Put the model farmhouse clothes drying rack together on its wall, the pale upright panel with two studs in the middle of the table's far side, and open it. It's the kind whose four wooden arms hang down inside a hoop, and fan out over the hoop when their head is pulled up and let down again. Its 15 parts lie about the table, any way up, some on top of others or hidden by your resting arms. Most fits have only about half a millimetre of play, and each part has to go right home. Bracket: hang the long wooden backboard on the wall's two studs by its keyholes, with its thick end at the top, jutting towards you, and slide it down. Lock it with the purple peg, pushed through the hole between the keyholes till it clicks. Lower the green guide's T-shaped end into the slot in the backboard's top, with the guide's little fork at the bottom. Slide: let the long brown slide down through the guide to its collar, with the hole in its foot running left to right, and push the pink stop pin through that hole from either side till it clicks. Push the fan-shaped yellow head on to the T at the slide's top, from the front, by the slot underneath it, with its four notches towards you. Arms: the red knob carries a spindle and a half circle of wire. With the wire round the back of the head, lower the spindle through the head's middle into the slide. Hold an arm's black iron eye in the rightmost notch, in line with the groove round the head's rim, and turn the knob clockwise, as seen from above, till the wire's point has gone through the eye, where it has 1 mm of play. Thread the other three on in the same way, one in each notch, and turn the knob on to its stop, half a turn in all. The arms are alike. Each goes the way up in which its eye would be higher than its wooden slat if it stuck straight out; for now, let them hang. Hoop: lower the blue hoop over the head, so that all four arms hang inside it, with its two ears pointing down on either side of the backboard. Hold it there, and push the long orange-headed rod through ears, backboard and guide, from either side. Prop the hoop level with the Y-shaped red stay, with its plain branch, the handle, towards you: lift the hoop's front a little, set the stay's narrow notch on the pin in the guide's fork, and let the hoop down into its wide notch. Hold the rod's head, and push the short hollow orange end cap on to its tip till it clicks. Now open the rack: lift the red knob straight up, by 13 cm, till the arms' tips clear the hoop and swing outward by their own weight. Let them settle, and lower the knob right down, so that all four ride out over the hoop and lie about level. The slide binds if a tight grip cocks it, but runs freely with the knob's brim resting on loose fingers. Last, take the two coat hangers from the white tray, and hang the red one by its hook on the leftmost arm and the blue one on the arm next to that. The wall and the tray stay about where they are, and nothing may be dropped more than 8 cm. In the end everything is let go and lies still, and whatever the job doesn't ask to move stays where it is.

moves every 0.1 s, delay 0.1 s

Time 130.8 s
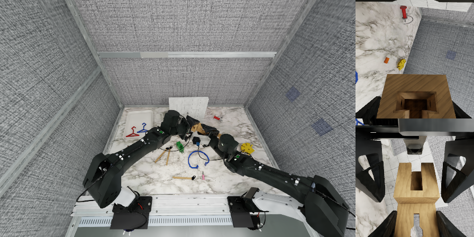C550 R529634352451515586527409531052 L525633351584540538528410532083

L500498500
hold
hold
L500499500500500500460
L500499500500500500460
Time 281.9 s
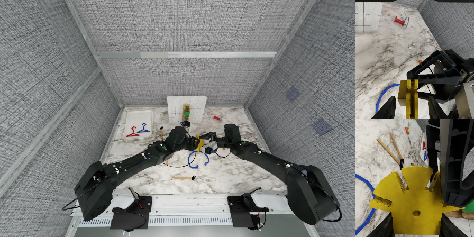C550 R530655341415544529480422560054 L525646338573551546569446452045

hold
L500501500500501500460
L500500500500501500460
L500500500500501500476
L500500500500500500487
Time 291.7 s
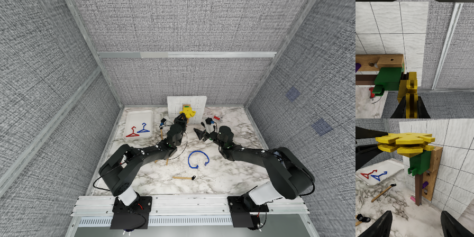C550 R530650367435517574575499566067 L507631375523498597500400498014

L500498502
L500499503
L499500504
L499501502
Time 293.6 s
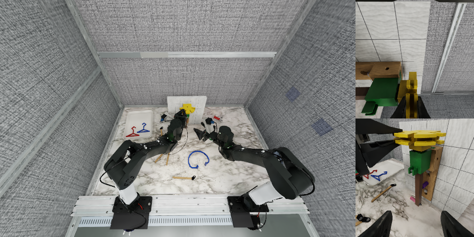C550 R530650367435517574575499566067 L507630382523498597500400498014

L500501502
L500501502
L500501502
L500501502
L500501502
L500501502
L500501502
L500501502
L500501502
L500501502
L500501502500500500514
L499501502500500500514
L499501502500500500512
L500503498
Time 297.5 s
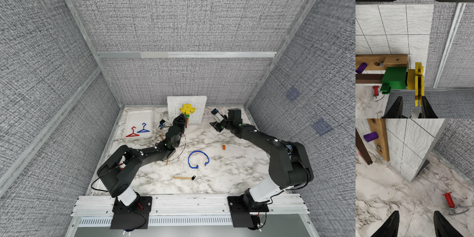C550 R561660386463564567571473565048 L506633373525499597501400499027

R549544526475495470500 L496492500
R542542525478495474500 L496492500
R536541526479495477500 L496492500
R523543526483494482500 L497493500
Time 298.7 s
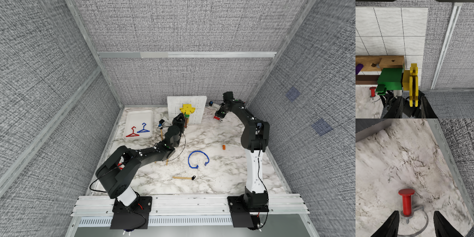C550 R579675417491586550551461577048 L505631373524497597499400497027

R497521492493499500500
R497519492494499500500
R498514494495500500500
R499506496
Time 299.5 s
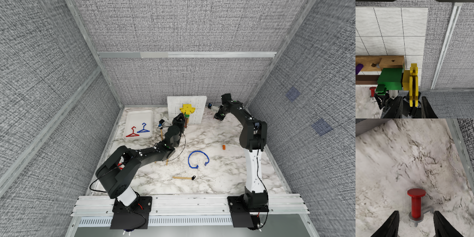C550 R578681414491590544550466580048 L505631373524497597499400497027

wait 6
R498506502497500502500
R496514503493500504500
R496521508494500504500
R496529507493500504500
R497528502493500503500
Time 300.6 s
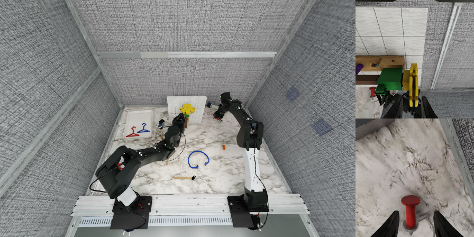C550 R577684419489590542550468581048 L505631373524497597499400497027

R497521501495501503500
R497514497496501502500
R497509498498501502500
R498507500
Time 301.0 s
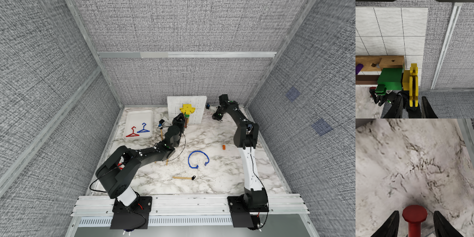C550 R576689420489591540550471582048 L505631373524497597499400497027

R498509501
R498509501
R498509501
R499506501
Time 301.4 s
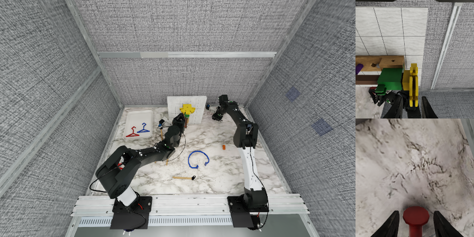C550 R577690420489591539550472582048 L505631373524497597499400497027

R499504502
R499504501
R498504501
R499504501
R499504500
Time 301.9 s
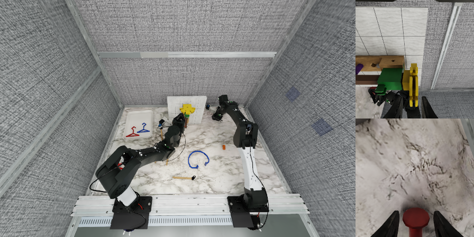C550 R576691420488591539551472581048 L505631373524497597499400497027

R500504500
R500502499
hold
hold
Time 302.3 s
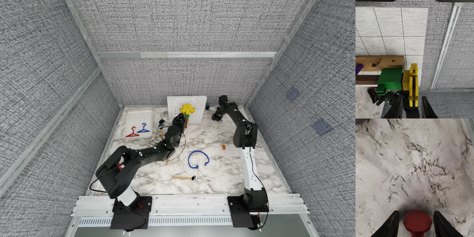C550 R576692420487591539551472581047 L505631373524497597499400497027

R500499500500500500460
R500499499500500500460
R500500499499500500468
R500500499499500500468
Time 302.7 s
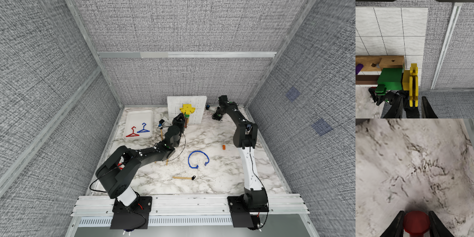C550 R576692420487591539551472581034 L505631373524497597499400497027

R500500499500500500468
hold
hold
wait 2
R497486500502499502490 L507491491511508512509
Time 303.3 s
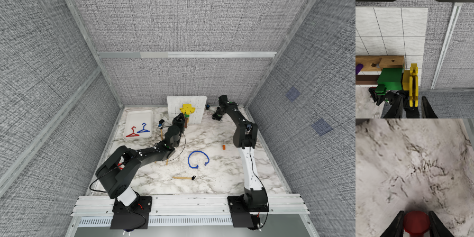C550 R576692420487591539551472581034 L505631373524497597499400497027

R494472501504497504490 L513483481522517524509
R488457497507494509490 L513485471530522534505
R483443492510490514490 L510489465534524539500
R479431480512486520490 L508485462538525540500
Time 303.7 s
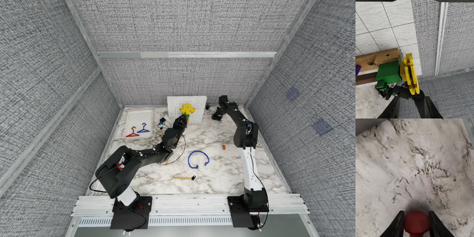C550 R574691418482591538551475583034 L507632369539491592520404482035

R477422475515484524490 L509480459540526539500
R476418467517483526490 L511479460543527537500
R472419462518482527490 L512482460544527536500
R463425458518483524490 L512488465545526534500
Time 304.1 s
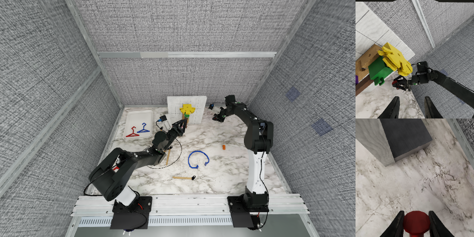C550 R568673403455581539545483588034 L509629361567482572545432441035

R455429457518484522490 L511493468545526533500
R448435456518486518490 L509497472546525530500
R440439454518487516490 L508501477547525527500
R435441452518487515490 L505505481547525524500
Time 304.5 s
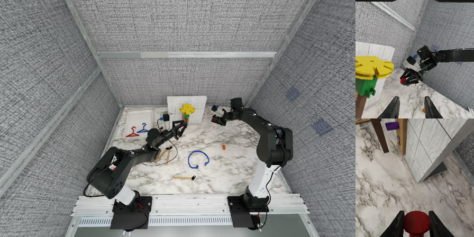C550 R555659385437567540537481591034 L510628355586481547542476412035

R435442453517488515490 L500510482545524522500
R436438454520486518490 L495512481543523519500
R435435454522483520490 L492514480542522516500
R437432454526476525490 L490516483538520513500
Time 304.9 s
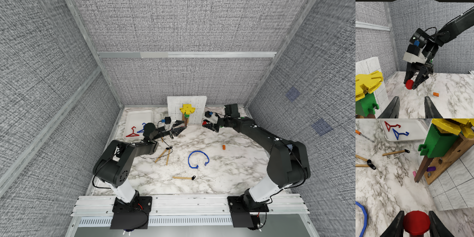C550 R536648369425555537528475593034 L509630354596485523526515405035

R439429454530470529490 L488518487533518511500
R450439459529467529490 L492515492525513508500
R459449461527467527490 L497511496518509506500
R472461471522474521490 L506507496511506504500
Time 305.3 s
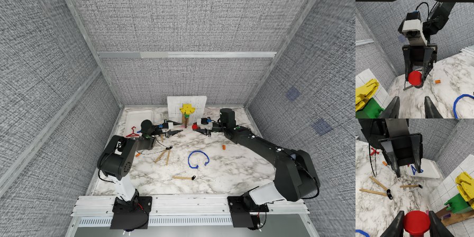C550 R517634353405524519508459591034 L506634352600491503508548413035

R480475480516480515490 L512505497505504502500
R489484489511488509490 L513506498501503502500
R494487494508493505490 L513506497499503501500
R496488497506497503490 L509507499497501501500
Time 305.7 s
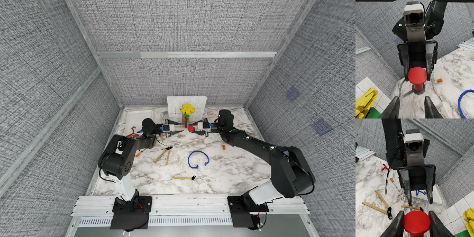C550 R513630348401512505499451587034 L508633351600492499504555417035

R497490499505498502490 L505507500497500501500
R497491500504499502490 L503507501496500501500
R497491500504499502490 L503506501496500501500
R498492501503500502490 L503506501496500501500
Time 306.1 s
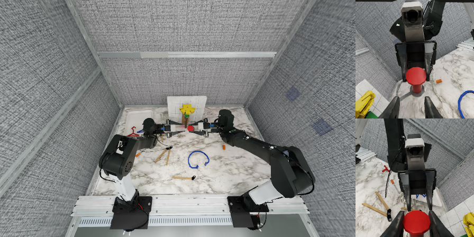C550 R513630348401511504498449586034 L509633351600492499504555417035

R498494501 L503506501496500501500
R499495502 L502506501497500501500
R500497502 L502504501
R500498502 L501503502
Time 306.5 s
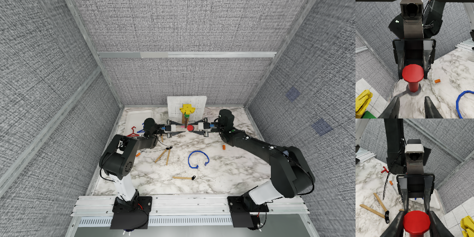C550 R512628347400509504498447585034 L509635351600493499503553415035

R500498502
R500498502
R500498502
hold
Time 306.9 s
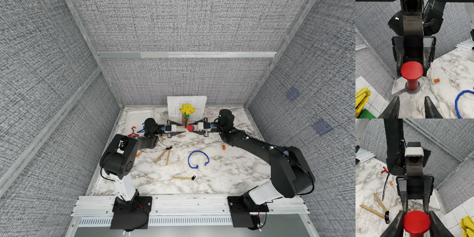C550 R512628347400509504499448585034 L509635351600493499503552415035

hold
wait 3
L506499501
L512500502499500501500
L519499502
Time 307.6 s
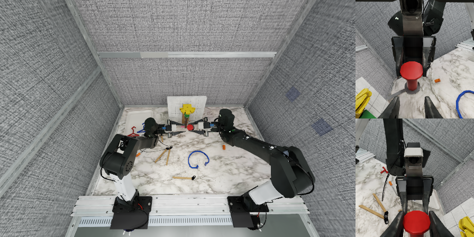C550 R512628348400509504499447585034 L510635351600493499503553415035

L521500501499500501500
L519500501
L516501501499500501500
L511501502
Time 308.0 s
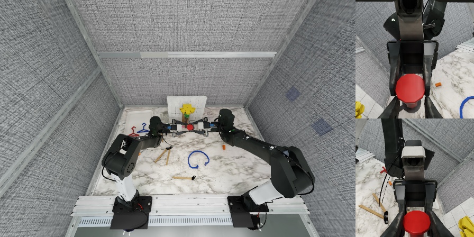C550 R512628348400509504499447585034 L518633350600493497501554416035

L508502502
L504502501
L502503501
L500502501
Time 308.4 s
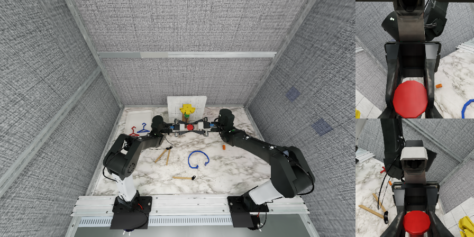C550 R512628348400509504499447585034 L520633351600494497501553415035

hold
hold
L500501500500501500464
L500501500500501500464
